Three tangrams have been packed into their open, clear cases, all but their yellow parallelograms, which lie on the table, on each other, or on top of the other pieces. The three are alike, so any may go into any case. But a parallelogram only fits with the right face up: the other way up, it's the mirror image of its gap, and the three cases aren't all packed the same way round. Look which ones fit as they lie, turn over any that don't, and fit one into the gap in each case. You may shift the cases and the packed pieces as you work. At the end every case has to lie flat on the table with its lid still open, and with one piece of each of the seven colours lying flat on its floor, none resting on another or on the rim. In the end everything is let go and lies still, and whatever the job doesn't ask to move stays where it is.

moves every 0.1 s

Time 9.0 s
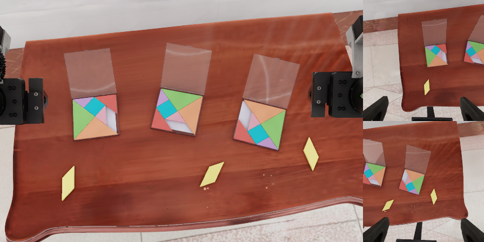C567 R567641323499589546600501500094 L432641320500589545600500500094

R502507500500499499460
R503515500499498499460
R506528500499496497470
R510532501501494496490
R511529501503494495495
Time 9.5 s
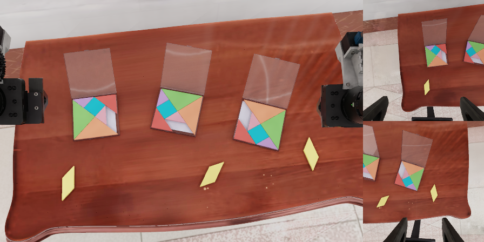C567 R569654322498592538600501503045 L432641320500589545600500500094

R511527503505493494500
R510527505506492494500
R511531504506492494500
R510520506506494495500
R509519507507493495500
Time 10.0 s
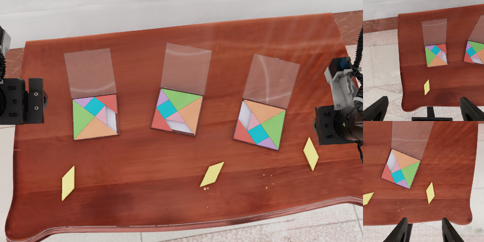C567 R572669321499593536599497511045 L432641320500589545600500500094

R510521507507492495500
R511531504505492495500
R508522505505493496500
R508521507505493496500
R509524508506493496500
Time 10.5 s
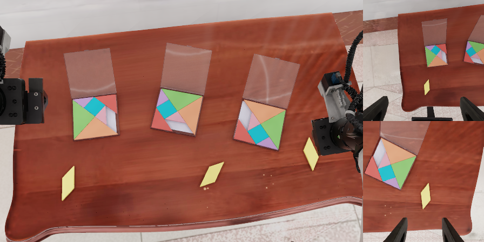C567 R575682320501593536598492518045 L432641320500589545600500500094

R511534505504492496500
R508525505503493497500
R507524507503493498500
R506525508502493499500
R505530504500494500500
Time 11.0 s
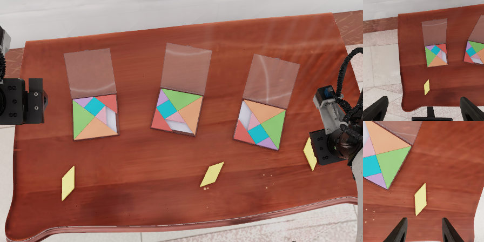C567 R578694320502594534596489524045 L432641320500589545600500500094

R503525503500495500500
R501519503500496501500
R500515503499497502500
R500515501498498502500
R498514499498498503500
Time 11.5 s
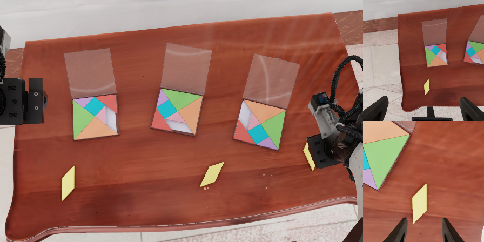C567 R579702320501595531596490528045 L432641320500589545600500500094

R498513498498498503500
R498511498498498503500
R497511498498499503500
R496511497497499504500
R496510497497499504500
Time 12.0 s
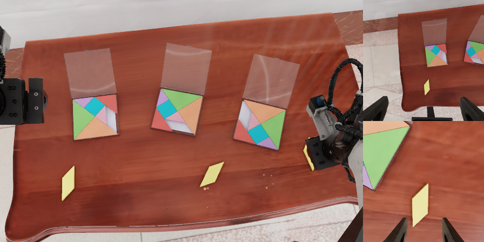C567 R580705319500596528595492529045 L432641320500589545600500500094

R496508497498499503500
R497504498
R497503499
R497503499
R497503498
R497503498
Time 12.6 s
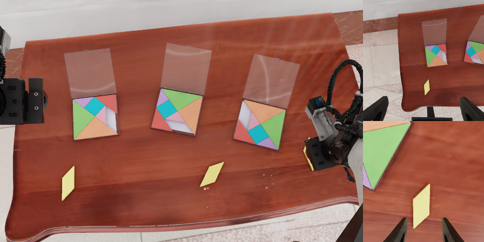C567 R579706319498596527595493529045 L432641320500589545600500500094

R498502498
R498501500
hold
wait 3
R500503500499500501500
R501506500
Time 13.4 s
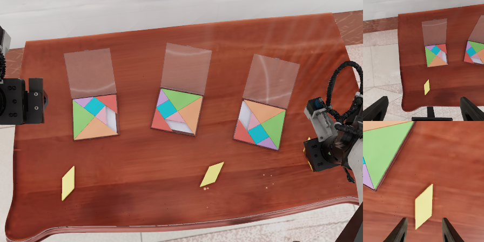C567 R579707319496596526595496530045 L432641320500589545600500500094

R501509499497500501500
R502510500
R502510499497500501500
R502508500
R502507499498500500500
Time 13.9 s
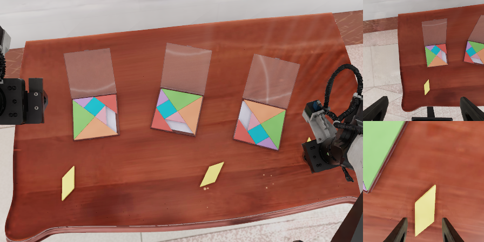C567 R579711318494597522595499530045 L432641320500589545600500500094

R501507499498500500500
R501506499
R501505499
R501503498498500500500
R501502498
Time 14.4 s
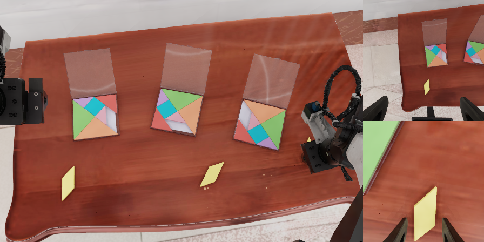C567 R579713318494598521595500530045 L432641320500589545600500500094

R501501499
hold
hold
hold
R501499499500500500472
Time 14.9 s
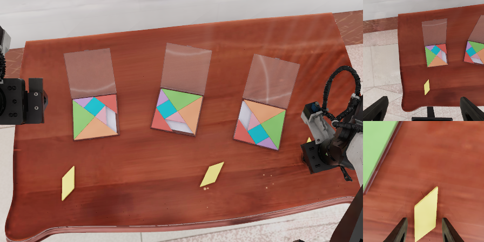C567 R579714318494598520595500530039 L432641320500589545600500500094

R501499500500500500472
R501499500500500500485
R500499500500500500492
R500499500500500500492
R501499501500500500492
R502493503503500499490
R503487506505500497490
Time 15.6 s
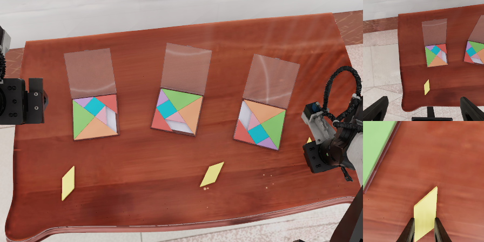C567 R579714318494598520595500530025 L432641320500589545600500500094

R500476510511502498490
R498465513517503498490
R489463513520507502490 L502501501502499498460
R479471509519510508490 L505503502503498496460
R471482505517512515490 L511506504507497490474
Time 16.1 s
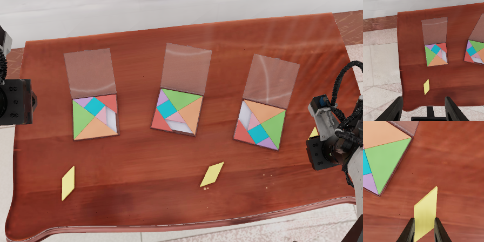C567 R577704320495593537597495524025 L432644320501590544600498501053

R466486505517513519490 L518506506512495485493
R463484508518513521490 L524504508517494481500
R463481510519512523490 L526501510520493478500
R463479512518511524490 L528500514520493475500
R463479513518510526490 L529499516520494473500
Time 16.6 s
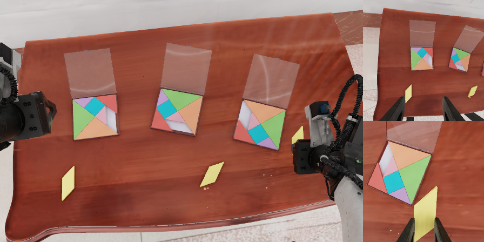C567 R566701320482583553598516509025 L440651320516583554597476508049

R461478513516508527490 L529498518519495472500
R461477512515507528490 L529497518519497472500
R461475511514505529490 L530495517518498471500
R461474510514504529490 L531495516518500471500
R461473510512502530490 L531494516517502470500
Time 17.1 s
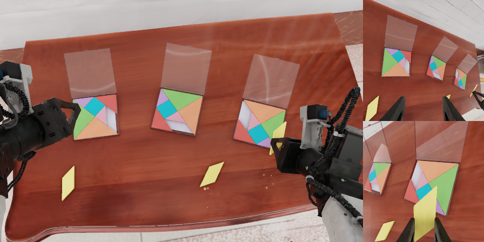C567 R553697322464567565589545504025 L449659322536567565583446510049

R461473511511500530490 L532493516516504470500
R461471510510498530490 L533491516515506470500
R461471508509497530490 L533490515514507470500
R460471506507495530490 L535490512513510471500
R460471504505493530490 L536489509512512471500
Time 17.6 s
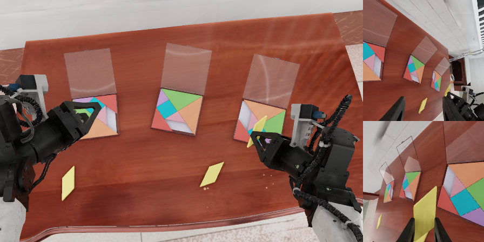C567 R542692324446549568572569507025 L458665326555549568562422507049

R460471504503491530490 L537489509511514472500
R460471504502490529490 L536491510509515472500
R460470503501488528490 L536493509507517473500
R460470501500487527490 L536493506506519474500
R461469498499485526490 L536490503506521476500
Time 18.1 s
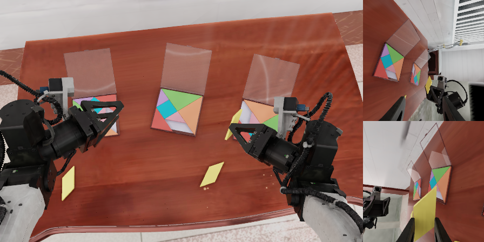C567 R528687326426531560544590508026 L470671329576528559533406502049

R461469495498484525490 L536489500505522478500
R461467495497482523490 L536489499504524480500
R461465496497481522490 L536491498503525482500
R462464497497480520490 L535494495503524485500
R464463499498481518490 L533493493504522488500
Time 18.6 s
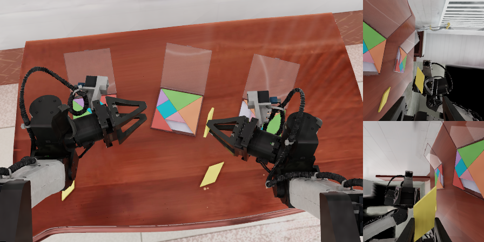C567 R515683326410515542516599500026 L482677331592510538508401507049

R473466498501485514490 L525487493506517491500
R476472496502487511490 L521483495508512494500
R478477495502490508490 L518482497509508496500
R478480495502491506490 L517486498508507498500
R481482496503492505490 L515490500506505498500
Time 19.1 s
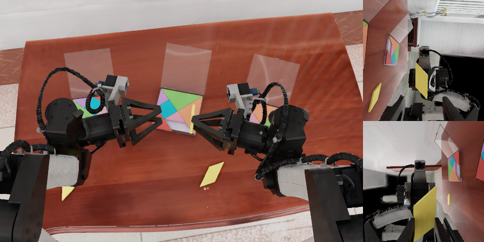C567 R506678326404506528504600495025 L490677329597503525501400506049

R484485498503494505490 L512492501505504499500
R486487498503495504490 L511493502504503499500
R486488497504496503490 L509493503504502499500
R486486498505497503490 L509493504504501499500
R486487499505498503490 L508493504504500499500
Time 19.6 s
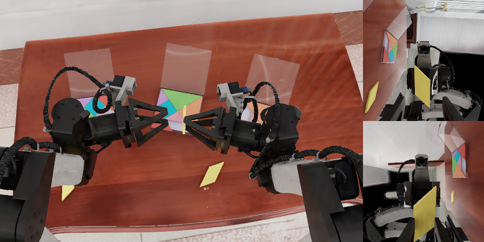C567 R501677325403503522502600494026 L494677327598502521501400506049

R490489501505499503490 L506493505504500499500
R493489502505500502490 L504493506504499500500
R495489503505501502490 L503493506504499500500
R495488503505501502490 L503494506504499500500
R495488502505501502490 L503494505504500500500
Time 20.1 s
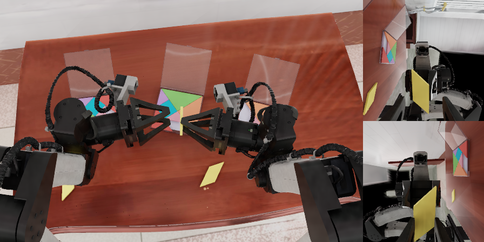C567 R500677324402503521502600493025 L495676328598502521501400505049

R495488502505500502490 L502495504504500500500
R496489503505501502490 L501497503
R499491503504501501490
R500495502
R500497501
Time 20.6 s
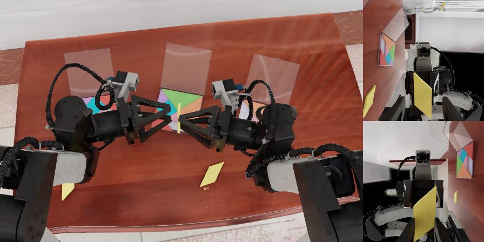C567 R499675325402501521501600497025 L495675329598501522501400503049

R500498500
R500498500
hold
R500498499
R500498499
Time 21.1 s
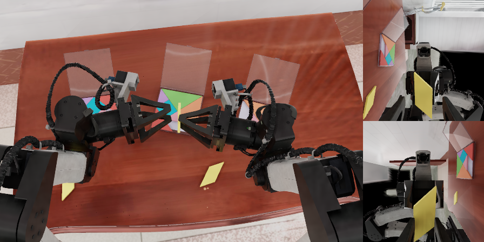C567 R499675325402501521501600497025 L495675329598501522501400502049

hold
hold
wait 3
L502500500
L504499500
L506499500500501499500
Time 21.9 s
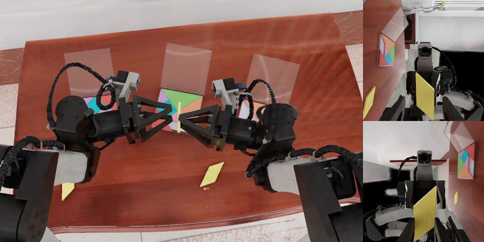C567 R499674325402501521500600498026 L496675329598501521501400501049

L507499501
L506499502499501499500
L506498502
L506497502
L504499501
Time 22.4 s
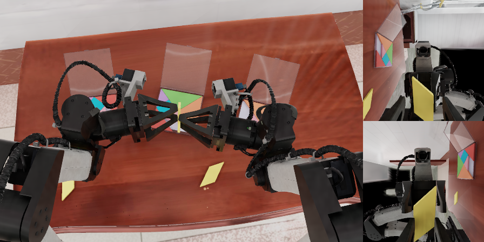C567 R499674325402501521501600498026 L499674329598500519500400499049

L503500501497500499500
L501500501497499499500
L500500501497499500500
hold
hold
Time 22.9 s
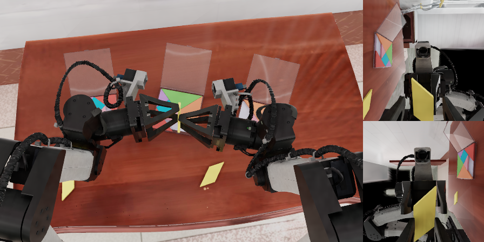C567 R499674325402501521501600498026 L499674329598500519500400499049

hold
L500500500497500500468
L500500500497500500468
L500499500498500500484
L500499500499500500492
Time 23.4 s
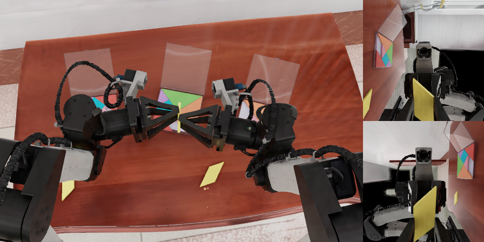C567 R499674325402501521501600498026 L499675329598500520500400501025

L500499500499500500492
L500499500499500500492
hold
hold
hold
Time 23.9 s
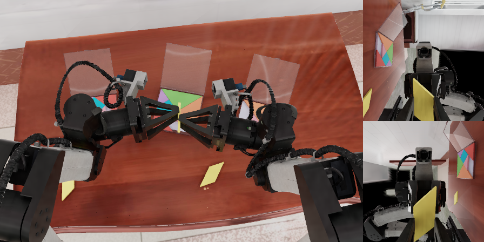C567 R499674325402501521501600497026 L499675329598501520500400502025

hold
R500500500500500500520
R500500500500500500520
R500500500500500500514
hold
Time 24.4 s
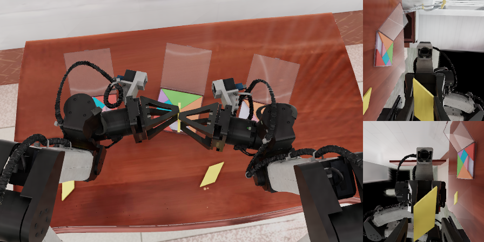C567 R499674325402501521501600498044 L499675329598501520500400503025

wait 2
R506500501 L494499500
R512500501 L487499500
R520502501497504499500 L477501502502496501490
R526503500495506498500 L469502503503493502490
R523510495489509495500 L469508503503489506490
R517520490484511492500 L472518500501485509490
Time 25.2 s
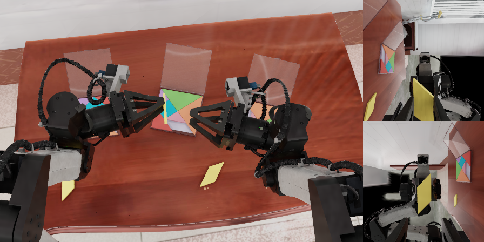C567 R505672325404503527502600497044 L491672333595501530502400498025

R512529489480513488500 L476526501499483513490
R511536493477516484500 L475532505498480515490
R511542494477517481500 L474535508497479518490
R510546492476516478500 L473538508496478521490
R511546491477515475500 L473539507495480523490
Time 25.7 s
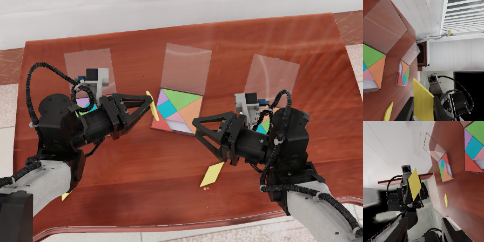C567 R507676322410521539514597481044 L485675336586513549517402496025

R512541492480514473500 L472540506494481525490
R512535494483512472500 L473541505493483526490
R513532493485511471500 L473538506493485528490
R515532492487509470500 L474532506494488529490
R517530490488508470500 L475526506495490530490
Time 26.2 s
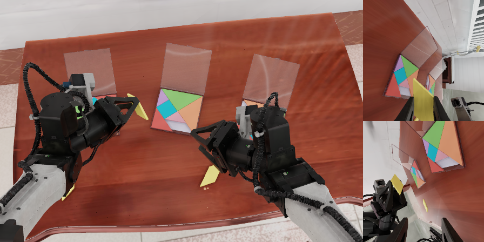C567 R509686318429556542542582461044 L475685340563541566548413508025

R517528491490507469500 L477525505495493530490
R517525492492506469500 L478526503494494530490
R518524492493504468500 L477525503493496530490
R520526493493504467500 L478524503493497531490
R520528492493503467500 L477524503492498531490
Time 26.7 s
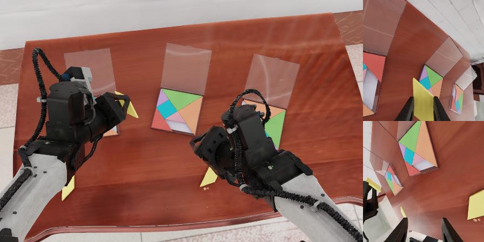C567 R510691315452579538565562456044 L468689343541560568574434514025

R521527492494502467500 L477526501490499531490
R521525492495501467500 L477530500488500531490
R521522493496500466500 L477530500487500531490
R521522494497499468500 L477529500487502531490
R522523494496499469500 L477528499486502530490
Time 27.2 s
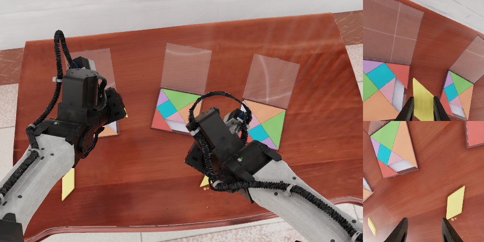C567 R512697312479592534584535458044 L462694346517576563591464519025

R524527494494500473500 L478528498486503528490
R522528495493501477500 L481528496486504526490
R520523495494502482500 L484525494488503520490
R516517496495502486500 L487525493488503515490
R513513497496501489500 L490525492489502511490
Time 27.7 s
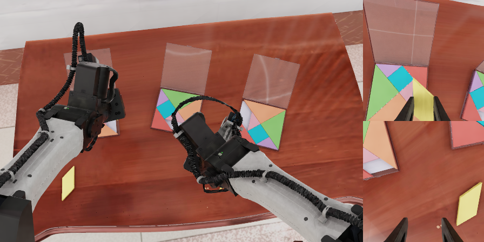C567 R515704311494596529589518458044 L457698346500583555598488518025

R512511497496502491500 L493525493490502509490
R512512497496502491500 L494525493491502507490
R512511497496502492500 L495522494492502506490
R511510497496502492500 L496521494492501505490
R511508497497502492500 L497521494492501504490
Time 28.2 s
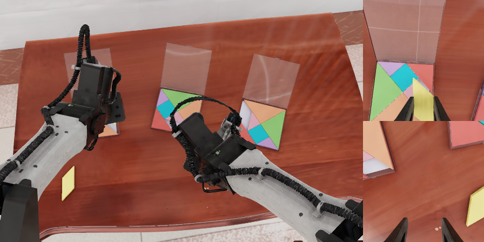C567 R515705311496596528589516458044 L456702345496586552598494518025

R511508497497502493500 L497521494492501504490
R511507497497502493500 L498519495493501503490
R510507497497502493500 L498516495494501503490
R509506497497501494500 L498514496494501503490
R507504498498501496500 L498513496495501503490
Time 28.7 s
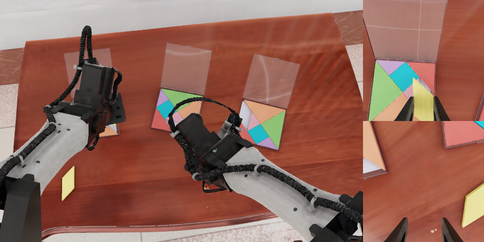C567 R517706310501597525590510457044 L456704345495587550598495518025

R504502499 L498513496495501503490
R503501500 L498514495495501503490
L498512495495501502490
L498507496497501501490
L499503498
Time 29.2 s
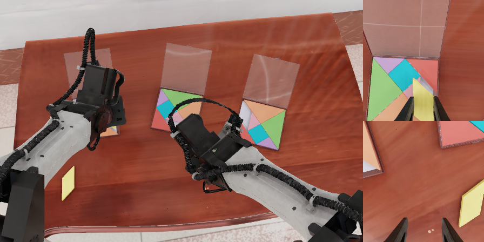C567 R518707310502597525590509457044 L455707344494588546598498518025

hold
hold
R498496501501500501500 L500500501
R497492502503500502500 L501499501
R502485504505500505500 L502499503
R508477506508500507500 L503498504501500499490
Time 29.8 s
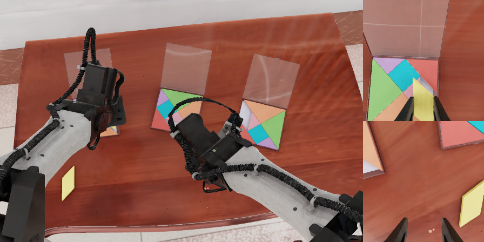C567 R517705310501596526590511457044 L455707344494589546599498517025

R521476506510500507500 L503498503
R533482503509499504500 L502498502
R532494497506498501500 L502498502
R527504495502496499500 L502498502
R522509493500495498500 L502498502
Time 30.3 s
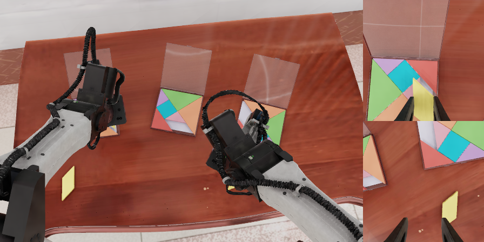C567 R528699312499594535588517456044 L455707344494589546599498517025

R521511493499496498500 L502498502
R512508494500496499500 L502499502
R505508494499496500500 L502499502
R502510495498497500500 L502499501
R502512494497498500500 L502499501
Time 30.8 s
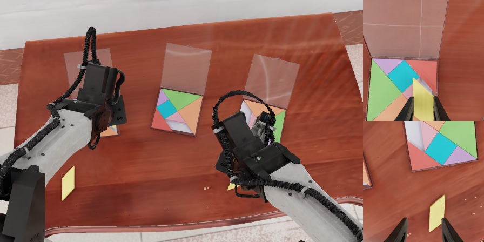C567 R532701311502594533590513458044 L456707344494589546599498517025

R503515493496498499500 L501499501
R503516493495499499500
R503517493495499499500
R503516493495499499500
R502513494496499500500
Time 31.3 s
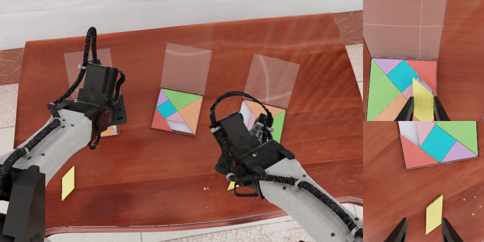C567 R533704310504596529590509458044 L456707344494589546599498517025

R502511494497499501500
R502509495
R501508495
R500508495
R500508495
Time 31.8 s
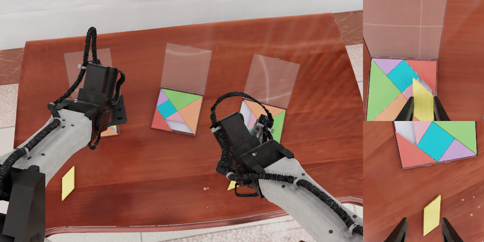C567 R534706309505596527590507458044 L456707344494589546599498517025

R499506496
R497503499
R497500501
R498499501
hold
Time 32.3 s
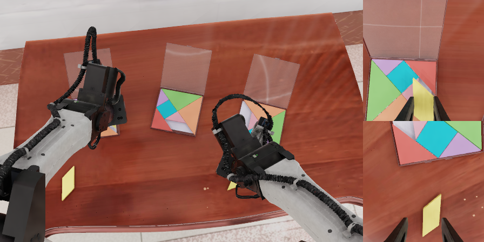C567 R533707308503596526590508458044 L456707345494588546599498517025

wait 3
R500502499500500499500 L500501499
R501505499498500498500 L501503498499500500490
R502509498497500497500 L501505497
R503511497495500496500 L502506496497501500490
R503513496495500496500 L502507496497501500490
R503511496495500496500 L502508495497501501490
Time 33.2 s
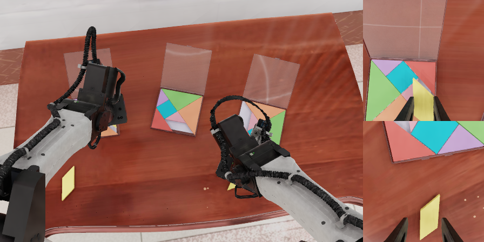C567 R534710308505597523591505458044 L456707345494588547599498517025

R503511497496500496500 L502510495496501501490
R503511496495500496500 L502511494496501501490
R503510497496500497500 L502512494496501501490
R503507497497500497500 L502511494496501501490
R502506498497500498500 L502511494496501501490
